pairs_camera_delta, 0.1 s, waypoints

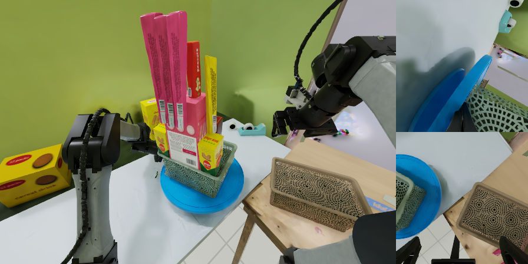R 272 6 435, 0 48 88, 100 0 0, 93. L -108 105 715, 86 30 41, 37 -92 -12, 2. Camera 554, -1 -83 -55

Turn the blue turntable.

R: position x=+0 y=+0 z=+0 | L: position x=+1 y=+25 z=+12 rotation rx=-4.3 ry=-0.5 rz=+2.6 grip=+1
